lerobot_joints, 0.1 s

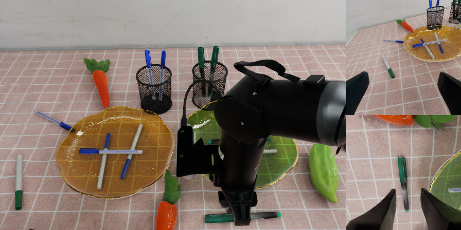R joints 45 103 -72 -4 61 -42, 254 -63 73, 5 -5 -100, 100 -2 5, 34. L joints -5 0 0 2 24 8, 177 286 128, 93 -6 -35, -13 -97 -19, 100. Camera 6 26 517, 71 1 -70, -1 -100 -3
{"right_j1.pos": 45.4, "right_j2.pos": 103.2, "right_j3.pos": -72.1, "right_j4.pos": -4.4, "right_j5.pos": 61.0, "right_j6.pos": -41.6, "right_grip.pos": 34, "left_j1.pos": -4.6, "left_j2.pos": -0.4, "left_j3.pos": 0.1, "left_j4.pos": 2.1, "left_j5.pos": 23.7, "left_j6.pos": 8.1, "left_grip.pos": 100}

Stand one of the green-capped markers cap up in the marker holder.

{"right_j1.pos": 46.5, "right_j2.pos": 107.0, "right_j3.pos": -76.6, "right_j4.pos": -4.2, "right_j5.pos": 65.2, "right_j6.pos": -45.5, "right_grip.pos": 34, "left_j1.pos": -4.6, "left_j2.pos": -0.4, "left_j3.pos": 0.1, "left_j4.pos": 2.1, "left_j5.pos": 23.7, "left_j6.pos": 8.1, "left_grip.pos": 100}
